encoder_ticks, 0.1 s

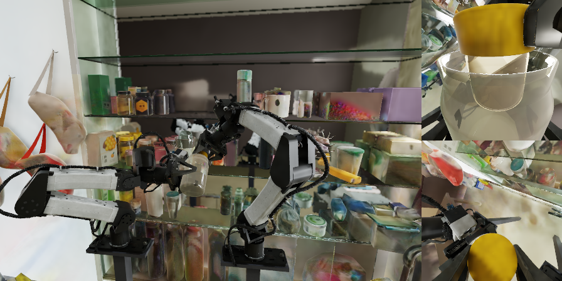R joints 37 57 75 -69 -25 29, 142 -32 401, 20 68 -70, 36 -72 -59, 52. L joints -51 26 14 13 38 -56, 70 -24 350, 1 -100 1, -57 1 82, 82. Camera -650 -167 637, 97 12 -21, 12 -99 0
2469,2691,2898,1264,1761,2379,52,1463,2347,2206,2199,2482,1413,82

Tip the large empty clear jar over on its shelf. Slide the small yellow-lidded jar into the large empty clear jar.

2470,2691,2896,1266,1760,2378,37,1463,2347,2206,2199,2482,1413,56
